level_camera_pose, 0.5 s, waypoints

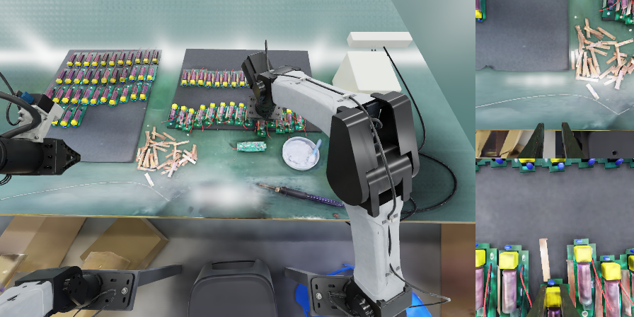R 76 541 420, 6 91 40, 99 -1 -11, 15. L -371 391 192, 1 91 41, 100 0 -3, 19. Camera 566, -1 90 43, 100 1 0
R519635355506591540599499489015 L407598298501591541600500497019

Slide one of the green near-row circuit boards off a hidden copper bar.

R517632353504591541600500490010 L407598298501591541600500497020
